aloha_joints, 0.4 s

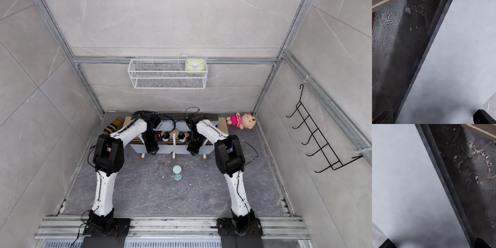R joints 26 129 107 -67 0 -40, 396 -119 49, 0 0 -100, 90 -43 0, 75. L joints -22 128 106 -68 -1 46, 402 147 48, -1 1 -100, -92 -39 1, 75. Camera -125 -53 888, 65 -1 -76, 0 -100 0
[-0.380, 2.236, 1.854, -1.190, -0.011, 0.794, 0.84, 0.450, 2.256, 1.869, -1.172, 0.001, -0.696, 0.83]

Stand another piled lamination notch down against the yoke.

[-0.382, 2.230, 1.841, -1.183, -0.011, 0.795, 0.74, 0.450, 2.256, 1.869, -1.173, 0.001, -0.697, 0.75]
